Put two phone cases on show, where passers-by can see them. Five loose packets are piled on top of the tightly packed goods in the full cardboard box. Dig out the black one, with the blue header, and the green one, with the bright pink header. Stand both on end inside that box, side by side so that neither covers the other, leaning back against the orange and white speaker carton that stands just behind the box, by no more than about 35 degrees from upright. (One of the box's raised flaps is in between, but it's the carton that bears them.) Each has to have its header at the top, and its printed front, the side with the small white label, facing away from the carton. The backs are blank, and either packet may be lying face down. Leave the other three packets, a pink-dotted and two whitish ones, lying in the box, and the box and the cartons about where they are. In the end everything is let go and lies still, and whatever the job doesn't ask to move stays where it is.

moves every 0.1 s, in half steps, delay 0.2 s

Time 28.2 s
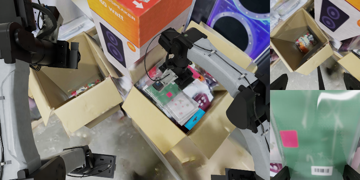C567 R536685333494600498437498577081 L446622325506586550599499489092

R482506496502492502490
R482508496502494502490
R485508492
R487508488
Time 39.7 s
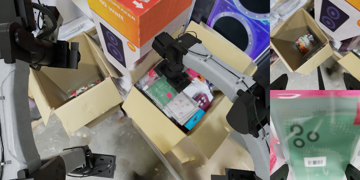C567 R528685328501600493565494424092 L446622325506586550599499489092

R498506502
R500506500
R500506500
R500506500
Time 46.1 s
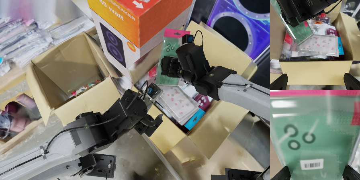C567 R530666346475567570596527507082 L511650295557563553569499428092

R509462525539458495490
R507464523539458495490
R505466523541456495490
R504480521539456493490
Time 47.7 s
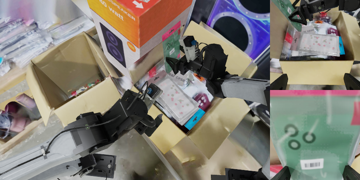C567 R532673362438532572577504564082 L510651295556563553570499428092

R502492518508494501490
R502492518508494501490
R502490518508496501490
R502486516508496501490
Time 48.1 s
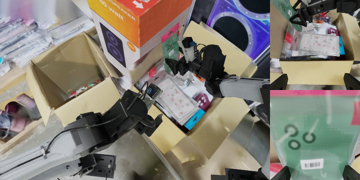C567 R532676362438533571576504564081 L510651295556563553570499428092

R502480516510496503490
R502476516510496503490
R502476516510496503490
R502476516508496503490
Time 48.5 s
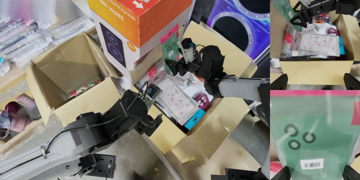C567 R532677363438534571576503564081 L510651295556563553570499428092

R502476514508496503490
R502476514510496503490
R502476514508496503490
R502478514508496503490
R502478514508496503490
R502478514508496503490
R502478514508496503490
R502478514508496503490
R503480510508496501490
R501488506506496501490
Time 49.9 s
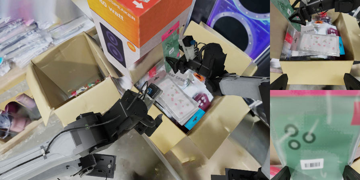C567 R532675364437531571575502566081 L510651295556563553570499428092

R500496502
R500496502
R500496502
R500496502
R500496502
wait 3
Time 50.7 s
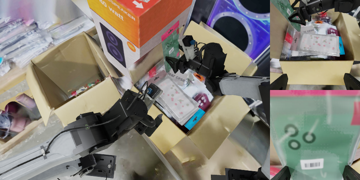C567 R532674365436530571575502566081 L510651295556563553570499428092

hold
R500504500
R500508498498500500490
R500516498496500498490
R500522496494500497490
R500526496492500497490
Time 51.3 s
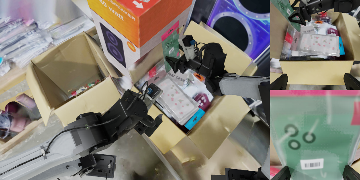C567 R532675365436530571575502566081 L510651295556563553570499428092

R501530494492500497490
R501524494492500497490
R501520494494500497490
R500516496
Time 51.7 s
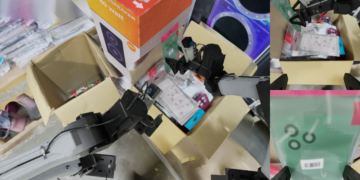C567 R532677364437532571575502566081 L510651295556563553570499428092

R501516494
R501516494494500499514
R501516494494500499512
R503514492494500499508
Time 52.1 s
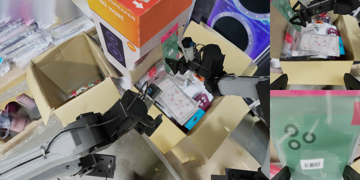C567 R532677364437532571575502566083 L510651295556563553570499428092

R505510491
R510508485
R514504482
R524496469
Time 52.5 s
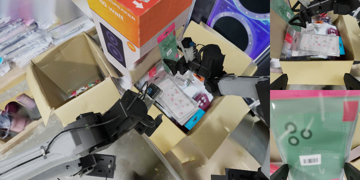C567 R533678365436532570575502566091 L510651295556563553570499428092

R531488457
R535468444496500498500
R536448438496500498500
R531450429489500493500
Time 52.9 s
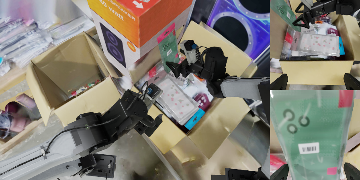C567 R537678359437535570575504566091 L510651295556563553570499428092

R527458425483500488500
R519470428476502483500
R512476431472504479500
R508480436471506474500
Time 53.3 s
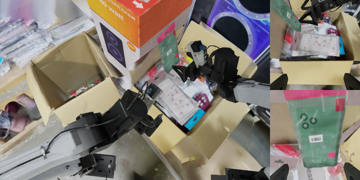C567 R541673350439546565575507565091 L510651295556563553570499428092

R499470441473504475500
R492456449477504475500
R492452451479504475500
R494458451477506475500
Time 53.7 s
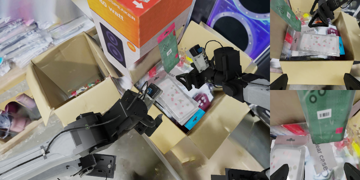C567 R544675337450571550578511562091 L510651295556563553570499428092

R494464449475506475500
R496468451475508475500
R494472453475508475500
R491488455475508477500
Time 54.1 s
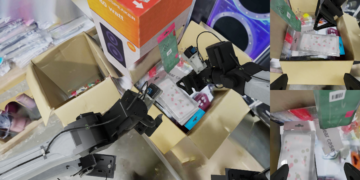C567 R545672327462586534579511560091 L510651295556563553570499428092

R487506458474508479500
R482528462478508481500
R480534465486508486500
R483530470491506489500
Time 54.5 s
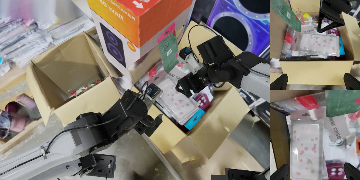C567 R543670321471593522581511557091 L510651295556563553570499428092

R489526475493506491500
R492528479495504493500
R494532479495504493500
R495532477497504494500
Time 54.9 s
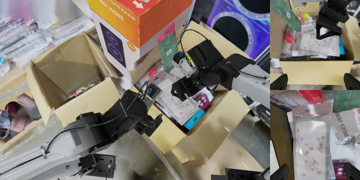C567 R539672319473594521582511556091 L510651295556563553570499428092

R497536473495502491500
R499540472493502491500
R499540474493502491500
R503538474493502491500
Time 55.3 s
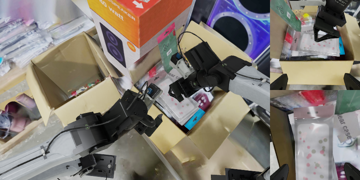C567 R537674319473594522582511556091 L510651295556563553570499428092

R505534474493502491500
R507530477493502491500
R507528477493502491500
R507526477495502491500
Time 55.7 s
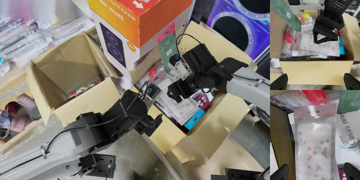C567 R537675318473594521582511556091 L510651295556563553570499428092

R507526477495502491500
R507524477495502491500
R507524477495502491500
R507524477495502491500
R507524477495502491500
R509524477495502491500
R509524477493502491500
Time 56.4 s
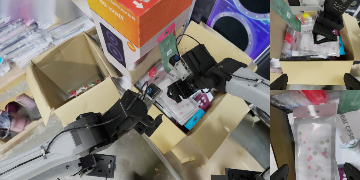C567 R537675318473594522583511555091 L510651295556563553570499428092

R506518483495502493500
R506514485497502496500
R506514485497500496500
R506514485497500496500
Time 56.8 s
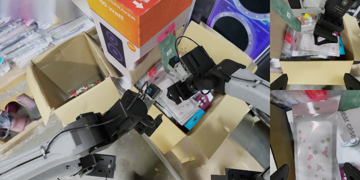C567 R537677317475594521583510555091 L510651295556563553570499428092

R506514485497500496500
R506514485497500496500
R506514485497500496500
R506512487
R506512487
R503508488
R503508490
R503508490
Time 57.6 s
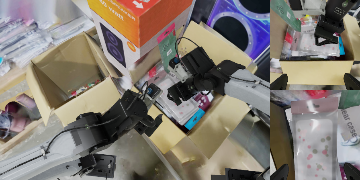C567 R537678317475595520583510555091 L510651295556563553570499428092

R503506490
R503508490
R501512492
R499516494
R497524496
R495534495
R497542496497500496500
R497546494497500496500
R499534492497500496500
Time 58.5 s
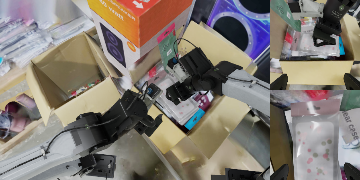C567 R536681318474594521583510555091 L510651295556563553570499428092

R501530490497500496500
R501526490
R501528488497500494500
R502528486497500494500
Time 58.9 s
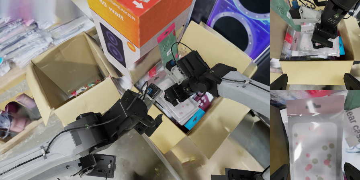C567 R535684318475594521583510556091 L510651295556563553570499428092

R500522486499500492500
R498518486501500492500
R497516488503502490500
R499516488503502488500
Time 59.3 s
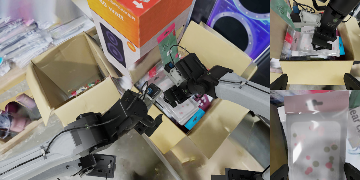C567 R534686317476595521582509556091 L510651295556563553570499428092

R501518488504502486500
R503518490506502485500
R505516493506504485500
R507516495506504485500
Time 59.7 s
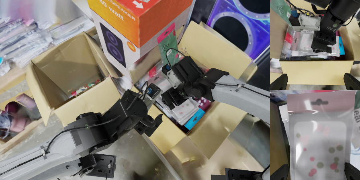C567 R533687316481595524582502557091 L510651295556563553570499428092

R509514495505504489500
R508512497503502490500
R509510495501502492500
R507510495501502494500
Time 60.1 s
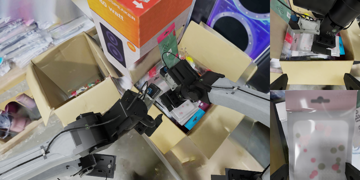C567 R533688316484595527583498556091 L510651295556563553570499428092

R505510495501502494500
R505510493
R505510493
R505510493
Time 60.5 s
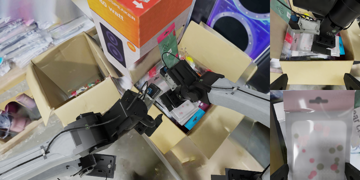C567 R533688316485595528583496556091 L510651295556563553570499428092

R505510493
R505510493
R505508495
R504506497
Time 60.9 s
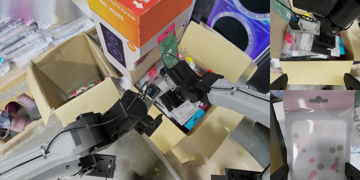C567 R534688316486595528583496556091 L510651295556563553570499428092

R502504498
R502502498
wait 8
R502502498498500500476
R502502498498500500476
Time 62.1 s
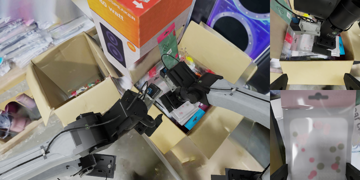C567 R534689316487595528583495556086 L510651295556563553570499428092

R500502498498500500488
R500500498498500500488
R500500498498500500488
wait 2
R502496498
R502494496
R510482497
R517474496500498502490
R536464504500496502490
R551456514500492502490
